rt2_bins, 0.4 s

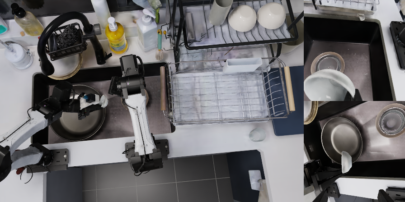R 215 -147 443, 21 39 -90, -25 -87 -43, 61. L 185 -47 325, -1 -84 -54, -100 -2 6, 4. Camera -105 -261 1447, 26 -1 -97, -9 -100 -2

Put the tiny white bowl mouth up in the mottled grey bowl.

0 137 85 139 70 94 156 94 131 106 78 196 112 92 255
